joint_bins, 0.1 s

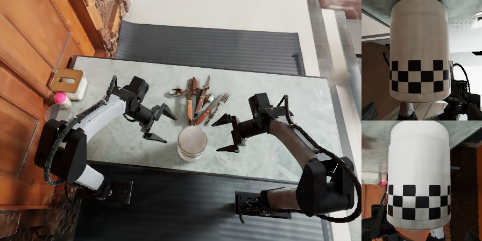R joints 14 88 55 -54 -61 93, 213 -104 147, -19 85 -49, -97 -22 0, 93. L joints -20 94 61 -51 60 -95, 225 74 147, -25 -83 -49, 95 -30 3, 92. Camera -33 17 897, 37 2 -93, 9 -100 1

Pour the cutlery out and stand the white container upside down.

128 128 128 128 128 128 255 128 128 128 128 128 128 255
